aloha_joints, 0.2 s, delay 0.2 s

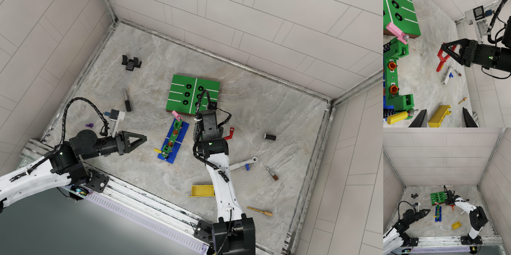R joints 32 97 73 -36 3 16, 366 -90 138, 45 21 -87, -28 96 8, 15. L joints -36 41 27 -5 10 -59, 218 98 226, 63 -70 -33, -16 -53 84, 33. Camera 128 -128 1012, 24 10 -97, 40 -92 0
[-0.634, 0.708, 0.468, -0.091, 0.180, -1.030, 0.34, 0.556, 1.696, 1.280, -0.627, 0.052, 0.277, 0.15]

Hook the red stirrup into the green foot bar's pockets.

[-0.711, 0.532, 0.392, 0.052, 0.004, -1.604, 0.34, 0.645, 1.368, 1.002, -0.123, -0.028, 1.019, 0.00]
